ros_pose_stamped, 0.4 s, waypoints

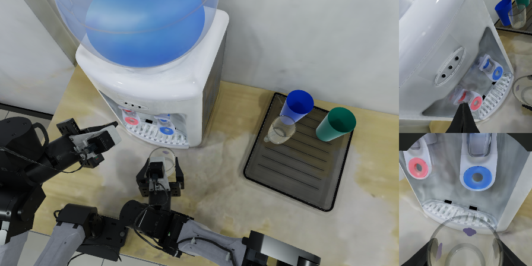R 208 153 98, 93 24 -26, 24 -97 -1, 72. L 223 248 279, 79 -45 -41, -61 -53 -59, 0. Camera 58 14 806, 34 8 -94, 22 -97 0
right_pose: {position: {x: 0.2076, y: 0.1529, z: 0.0980}, orientation: {x: -0.789, y: -0.095, z: -0.602, w: 0.078}}
right_gripper: {position: 0.0724}
left_pose: {position: {x: 0.2230, y: 0.2476, z: 0.2785}, orientation: {x: -0.690, y: 0.480, z: -0.539, w: 0.052}}
left_gripper: {position: 0.0000}

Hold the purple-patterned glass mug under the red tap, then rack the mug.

right_pose: {position: {x: 0.1938, y: 0.2098, z: 0.1021}, orientation: {x: -0.793, y: -0.105, z: -0.595, w: 0.078}}
right_gripper: {position: 0.0524}
left_pose: {position: {x: 0.2261, y: 0.2536, z: 0.2911}, orientation: {x: -0.686, y: 0.474, z: -0.546, w: 0.074}}
